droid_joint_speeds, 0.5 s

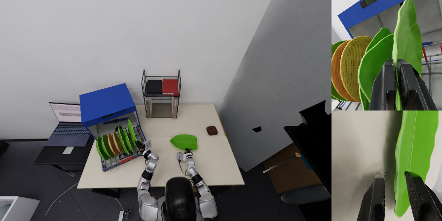R joints -32 -14 23 6 -69 31 47, 394 -129 28, 78 -1 -63, 63 -6 77, 23. L joints -42 22 -14 -9 -18 54 68, 393 251 207, 71 71 7, 67 -63 -39, 4. Camera -46 71 1051, 65 -3 -76, -4 -100 1

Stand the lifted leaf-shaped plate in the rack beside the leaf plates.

[-0.07, 0.03, -0.02, 0.20, 0.05, -0.06, -0.12, 1.00, 0.09, -0.05, 0.03, 0.13, -0.03, -0.15, -0.04, 0.67]
